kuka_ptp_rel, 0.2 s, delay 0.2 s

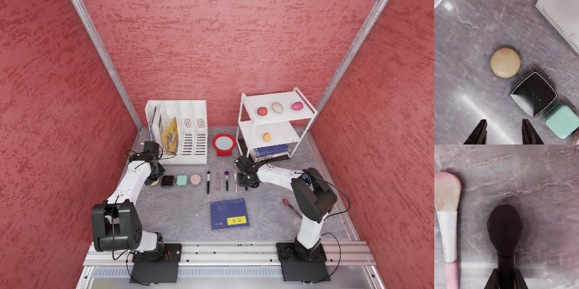R joints 36 108 65 -33 9 34, 326 -104 20, 30 1 -95, 1 -100 -1, 13. L joints 3 83 63 -55 -13 -41, 300 361 127, 24 25 -94, 72 -69 0, 32. Camera -110 58 884, 63 -1 -78, -1 -100 0

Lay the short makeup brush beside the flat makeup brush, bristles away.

R: PTP_REL {A1 0.01, A2 -0.11, A3 -0.17, A4 0.33, A5 0.01, A6 0.11}
R: GRIP(0.0)
L: GRIP(31.9)
